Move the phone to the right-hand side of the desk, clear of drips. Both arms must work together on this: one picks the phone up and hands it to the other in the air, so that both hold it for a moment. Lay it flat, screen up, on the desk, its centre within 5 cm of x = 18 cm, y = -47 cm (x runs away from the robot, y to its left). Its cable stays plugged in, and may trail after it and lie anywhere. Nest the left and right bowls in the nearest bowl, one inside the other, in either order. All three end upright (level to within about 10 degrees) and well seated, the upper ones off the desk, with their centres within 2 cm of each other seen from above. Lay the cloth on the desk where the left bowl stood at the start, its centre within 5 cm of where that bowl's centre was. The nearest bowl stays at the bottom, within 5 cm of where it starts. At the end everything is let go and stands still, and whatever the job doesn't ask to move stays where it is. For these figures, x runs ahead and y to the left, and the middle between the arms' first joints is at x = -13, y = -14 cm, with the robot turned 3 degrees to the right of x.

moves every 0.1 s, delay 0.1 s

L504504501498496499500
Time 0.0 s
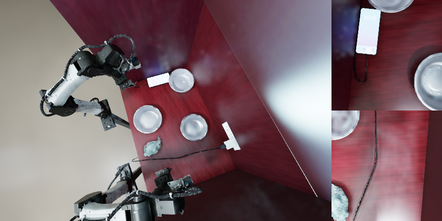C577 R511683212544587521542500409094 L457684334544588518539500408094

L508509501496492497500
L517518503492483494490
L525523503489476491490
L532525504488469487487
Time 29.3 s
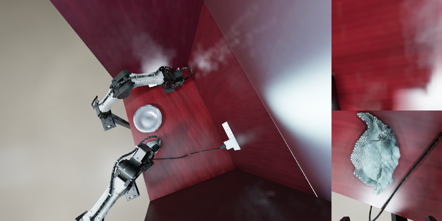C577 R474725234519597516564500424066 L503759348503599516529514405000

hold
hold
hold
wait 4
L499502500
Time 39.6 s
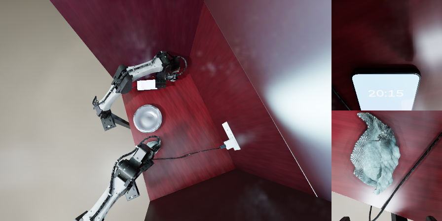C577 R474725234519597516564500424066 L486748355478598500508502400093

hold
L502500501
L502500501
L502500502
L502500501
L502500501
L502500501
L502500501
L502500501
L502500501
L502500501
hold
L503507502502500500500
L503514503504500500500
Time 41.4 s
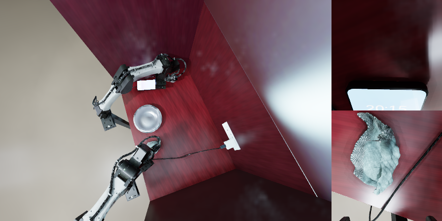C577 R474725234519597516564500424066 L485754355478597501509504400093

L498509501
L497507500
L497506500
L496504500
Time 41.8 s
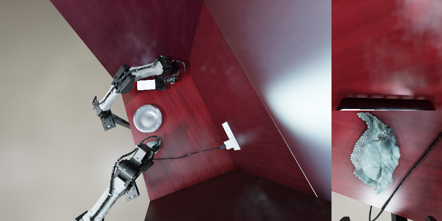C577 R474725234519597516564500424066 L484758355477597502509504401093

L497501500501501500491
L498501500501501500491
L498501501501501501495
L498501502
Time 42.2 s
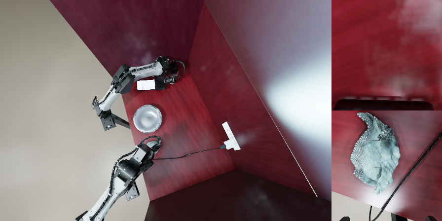C577 R474725234519597516564500424066 L484759354478598502509504401085

L498500502
L498500502
L498500501501501500500
L498500501499501500500
L498500501
L498500501497501500500
L498500500498501500460
L498500499498502501460
L499500497498502501460
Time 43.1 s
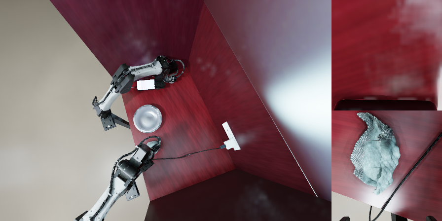C577 R474725234519597516564500424066 L484759356479598501510503401075

L499500497498502501460
L499500497498502501460
L499500497
L499502497
L499502497
L499502497
L500500500500500500490
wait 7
R504512504 L501491496500498499490
R508524508500501500500 L502482492500495499490
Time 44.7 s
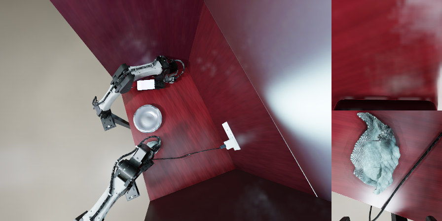C577 R474725234519597516564500424066 L484759355479598501510503401076

R512539513500502500500 L500464490501494494490
R517545518502503499500 L498445489502493490490
R519540519504503498500 L493423486503492484490
R519532519505503497500 L491405485504492479490
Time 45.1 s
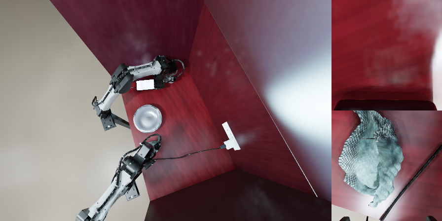C577 R474738234516598511564498423066 L483755355480598501511503401076

R517526518506502496500 L481400480504489474490
R515526516505501496500 L471405476504488473490
R513527513504501497500 L462417471502486473490
R513527512504501497500 L465424470503486472490
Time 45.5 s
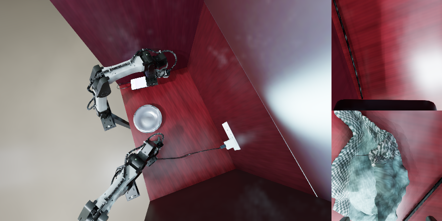C577 R477747237517598512563499422066 L475729350501600506517506402076

R511518510504501497500 L475438475502488474490
R509509509504501497500 L484449480501490477490
R508502508504501497500 L495468487500492484490
R506501506503500498500 L500482491498494489490
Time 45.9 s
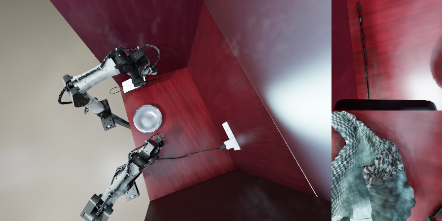C577 R479752238518597514562499422066 L465712343520597511526506404076

R505502504502500499460 L503488493498495492490
R504502503501500499460 L504488494499495492490
R503503502500500500460 L504487495499495492490
R501503501500500500468 L504487495499496492490
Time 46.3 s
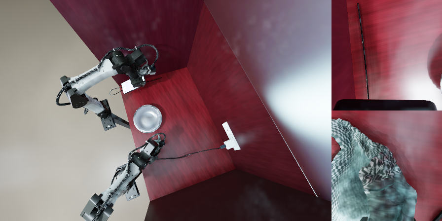C577 R480752239520597516562500422033 L464711342521597510528504404076

R500502500500500500469 L504486496500497492490
R499501499500500500469 L504488498501498494490
R499501499499500501469 L504493499501499496490
R499501499 L504498501
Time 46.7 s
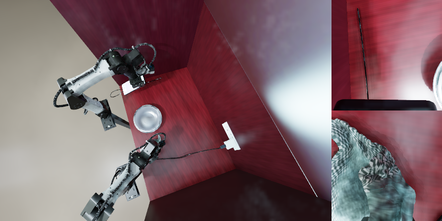C577 R480752240520597516562500421032 L464708341526596510531502405076

R499501499 L503500501
R499501498 L502500501
R499501499
R499486499
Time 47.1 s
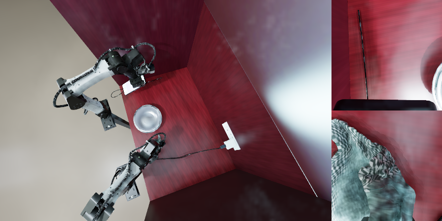C577 R480753240520597516562500421031 L465708341527596511532502405076

R499472499
R504448505501499499490
R509428512504499498490
R524432531509498495490
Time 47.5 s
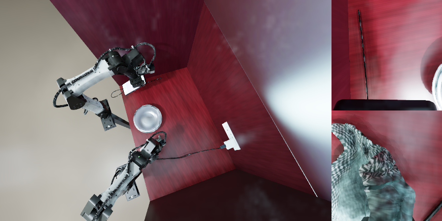C577 R482745242520597516562500422031 L465708341527596511532502405076

R534449544511496495490
R541472555512494496490
R545484563513493495490
R550483575518492491490
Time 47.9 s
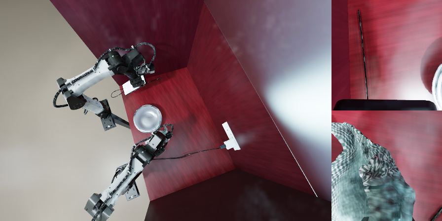C577 R493733254523594523564504423031 L465708341527596511532502405076

R554476585522491487490
R555474591523490485490
R554474593523489484490
R551475594523488483490
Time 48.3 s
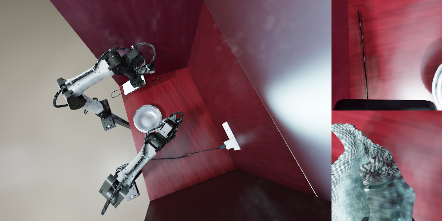C577 R508733276527589536569508428031 L465708341527596511532502405076

R550475595523488483490
R547474596523487482490
R545472598523487482490
R536472600522487482490
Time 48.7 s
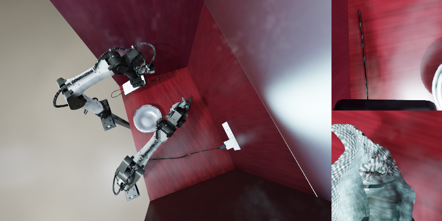C577 R524735301533579551576510436031 L465708341527596511532502405076

R528471602521486482490
R505472598518486482490
R487474592515487483490
R477475574512489485490
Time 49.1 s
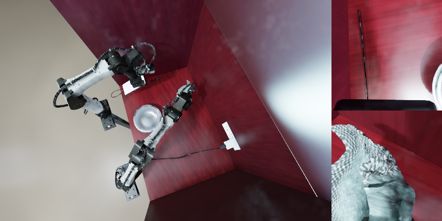C577 R532735329536567565584507446031 L465708341527596511531502405076

R480475559510493487490
R493476535508497490490
R503477520507500492490
R509480509506502493490
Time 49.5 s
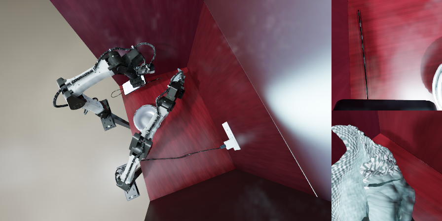C577 R522734345532561572590504457031 L465708341527596511531502405076

R509481507505502494490
R509481507505502494490
R508481507506501495490
R507483507505501496490
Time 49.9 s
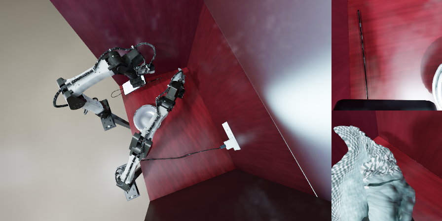C577 R523732346534560572590502456031 L465708341527596511531502405076

R505487506504501497490
R504491504503501498490
R502497502
hold
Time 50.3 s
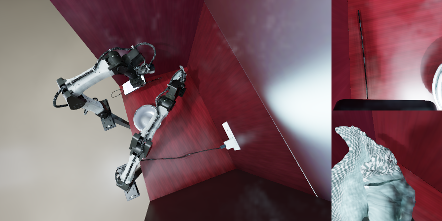C577 R525728348537556574589501455031 L465708341527596511531502405076

R500503500
R499503500
hold
hold
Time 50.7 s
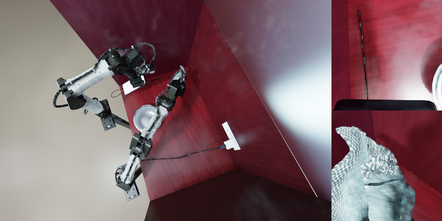C577 R525729348537556574589501455030 L465708341527596511531502405076

hold
R502511505
R505522511
R507532514
R507536513
R503531507
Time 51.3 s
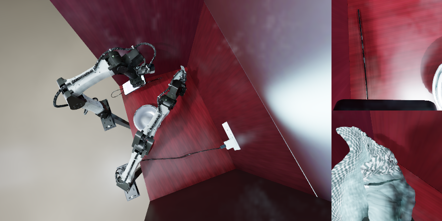C577 R527736351537556574589501455030 L465708341527596511531502405076

R502522504
R501507502
R500503501
R499506499
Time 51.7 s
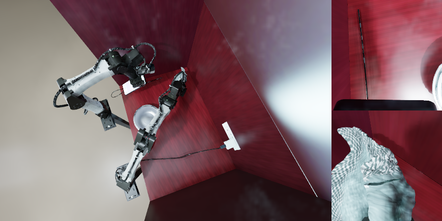C577 R528742353537555575589501455030 L465708341527596511531502405076

R498508498
R498508498499500501528
R498508497499500501528
R498507497499500501525
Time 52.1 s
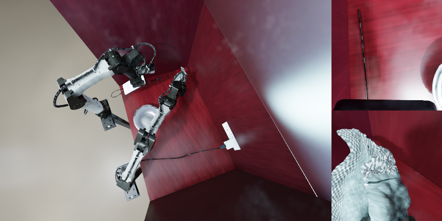C577 R528743353537555575589501455044 L465708341527596511531502405076

R498502498
R500495500
R500493501
R500493501
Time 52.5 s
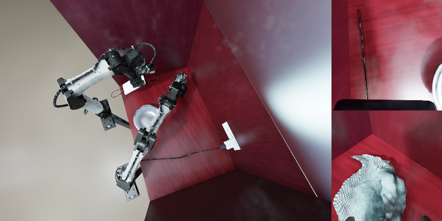C577 R527746352537556574589501455057 L465708341527596511531502405076

R497480495
R494468489
R489447473501504503500
R488420463504508505500
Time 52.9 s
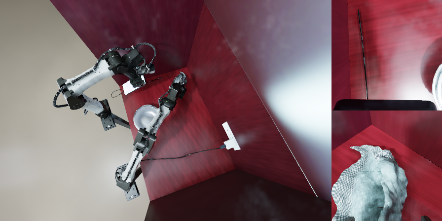C577 R526748349536560572589501455057 L465708341527596511531502405076

R490417453506518511509 L503501497498495500490
R494430445506526517509 L505502494497490500490
R495461438503532524511 L510504489493481500490
R495490433499534530507 L514505483491474500490
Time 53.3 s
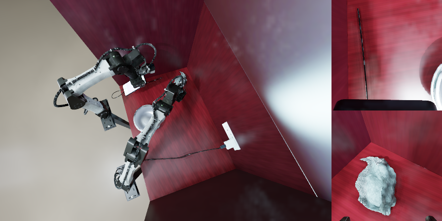C577 R522724337541557571581513443067 L466708341526596510535500406076

R494503431497535532509 L518506480489467499490
R492502430496535533506 L519505479488461499490
R490493429497536532510 L519504480488458499490
R488487428498536531507 L520504480487456499490
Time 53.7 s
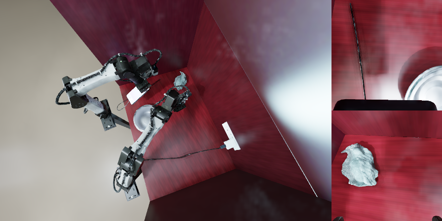C577 R522722319544569557552532421078 L471711334523597507558492419076

R486488426498536531510 L520505479487455499490
R485492425497536532507 L520506478487455500490
R483495424497536533508 L522506476487455500490
R479497425497535534505 L524506475487455499490
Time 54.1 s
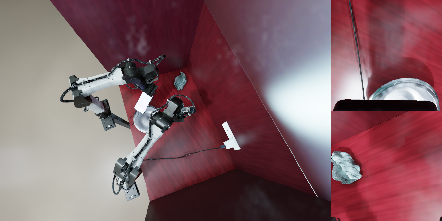C577 R522717301542579544513543411090 L478714326519598503584485448076

R476495426497534534500 L525507473486455499490
R473493428498533535500 L527507471486455499490
R471491429499532535500 L531508467486455499490
R470487431499532535500 L535508463486455498490
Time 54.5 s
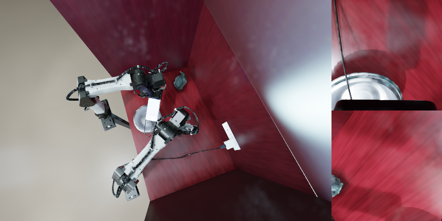C577 R521715281532589531469541414093 L485717318517599500597483485076

R469484438500529532500 L535508462486457498490
R469482446501526530500 L534508464486459498490
R468485458500520525500 L528505472488465498490
R470486469500515521500 L523503478490471498490
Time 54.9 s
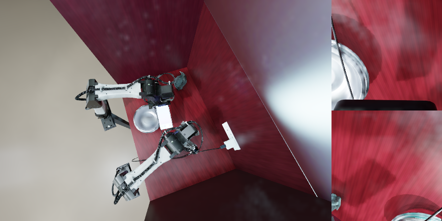C577 R520713264518595525436531430093 L495721307518598497596484523076

R470489491500513516500 L514500486493480498490
R470491508500513512500 L509498491495487498490
R471495525500517509500 L505497494496492498490
R471500537499520508500 L504497495497495499490
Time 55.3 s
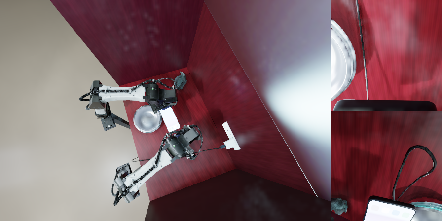C577 R517711263514596526424527441093 L499722304519598496590485540076

R476505535498520508500 L504497495497496499490
R485509526496520507500 L504497495498497499490
R491510509495515506500 L502498495
R494506499495511505500 L501500496
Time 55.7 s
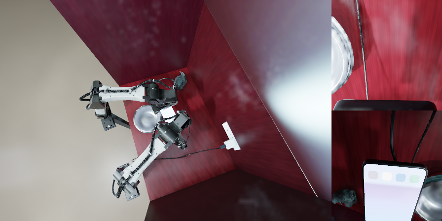C577 R511711276513595527415525453093 L500721303520598496589484543076

R496503493495507504500 L501500498
R496503493495504503500
R495503493495502503500
R494505493494502504500
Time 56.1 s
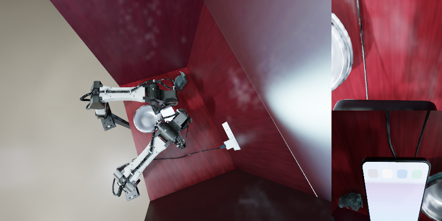C577 R511711277514595526412524459093 L500721303520598495588484544076

R494504494495501503500
R493504493495500504500
R492504493496500503500
R493503495497499503500
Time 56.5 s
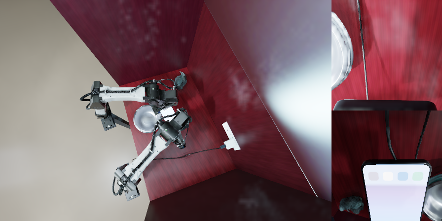C577 R511712276514596524411523460093 L500721302520598494588484544076

R495502497
R497501498
hold
hold
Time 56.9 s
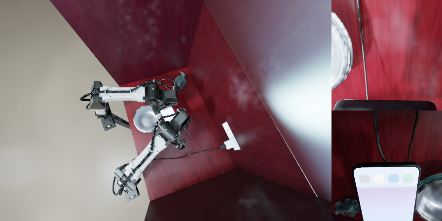C577 R510712275512597521411520459093 L500721302520598494588484544076

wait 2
R504509506502499500500
R507517511503498501500
R509523514504497502500
R511527516504497502500
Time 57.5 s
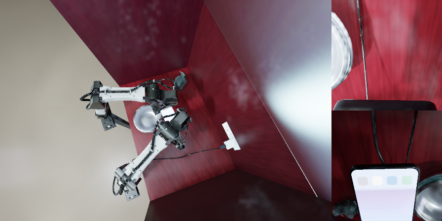C577 R510714275511597521411519458093 L500721302520598494588484544076

R508522514505497501500
R506516513505497500500
R504512511505498500500
R504511510505498500500
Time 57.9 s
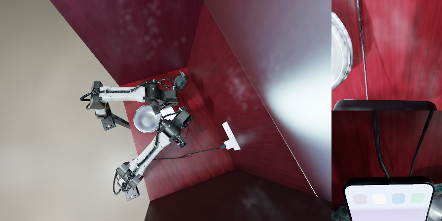C577 R511720278509597521411518457093 L500721302520598494588484544076

R503514509504498500500
R502515508504499500500
R501512507504499500500
R500508506504499500500
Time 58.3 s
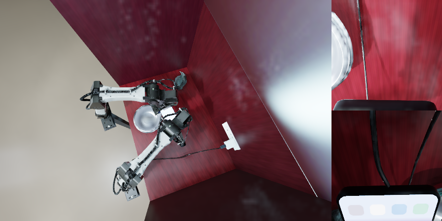C577 R511723278509597520411517457093 L500721302520598494588484544076

R500503506505499500500
R499501505505499499500
R499500505505499499500
R499497505505499499500
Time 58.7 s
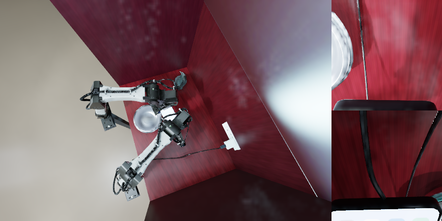C577 R511726278508598520411516457093 L500721302520598494588484544076

R500494507506499499460
R500493507506499499460
R499493506506499499460
R499493506505499499460
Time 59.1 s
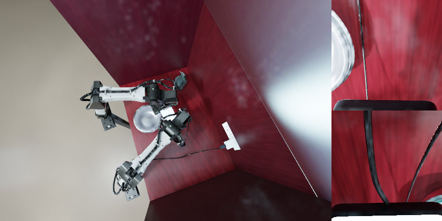C577 R511726278509598520411517457076 L500721302520598494589485544076

R499494505505499499460
R499493504504499499490
R499493504504499499490
R499492503503499499490
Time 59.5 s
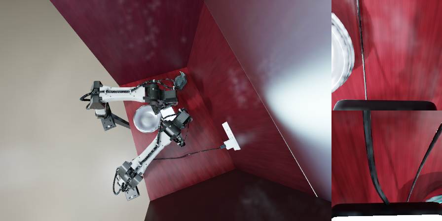C577 R511727278508597521411517457076 L500721303519598495589485543076

R499492503503499499490
R499492503503499499490
R499493503503499499490
R499493503503499499490
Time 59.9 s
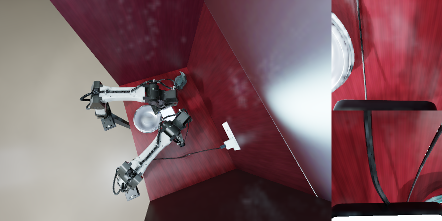C577 R511727278508597522411517458076 L500721302520598495589484543076

R499493504
R499494504
R499494505
R499494505 L500501499499499500518
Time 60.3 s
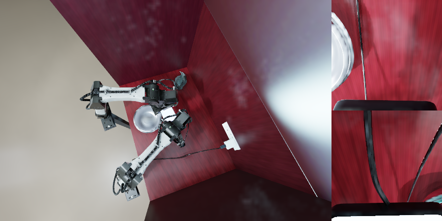C577 R511727278509597522411517458076 L500721302520598495589484543076

R499494504 L500501499499499500518
R499494504 L500501499499500500517
R502500500 L497502501
R506508496496502500490 L496503502
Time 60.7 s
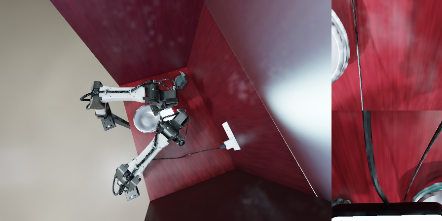C577 R509723280508596528413520456076 L502721301522597493588483544093

R507511495495503500490 L495503503
R507510495496503500490 L495503502
R506510496496502500490 L490490507
R505510497496502500490 L485477510
R504509498496501501490 L470466520507509501500
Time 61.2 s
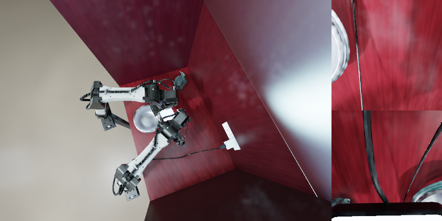C577 R509723280508596528413520456076 L501720301522597493588484544093

R503506498497501500490 L457459529512517499500
R501501498 L445461534518526499500
R500499497 L438468536523532499500
R502499488499495500490 L439479534525534502500
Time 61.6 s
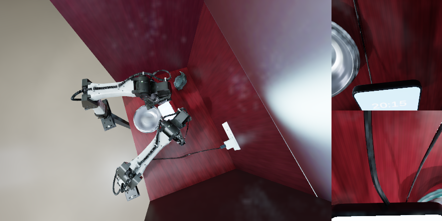C577 R511725280509596525412519456076 L492709308526597498592476530093

R505500479498490500490 L444486533526534503500
R510501460497480501490 L456490529522529503500
R510502444495471501490 L465492524519524503500
R507503432493462503490 L478495517513516503500
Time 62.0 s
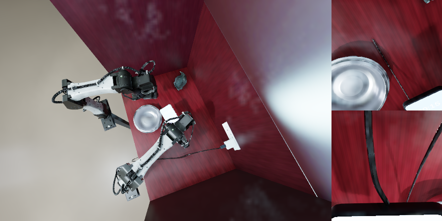C577 R516726274509597524417521449076 L477703316528595509596472497093

R502500429493456503490 L486499511509510503500
R499497431495452504490 L490501508506506503500
R497498432495451504490 L491501506505503502500
R496502434495450505490 L491500506505502502500
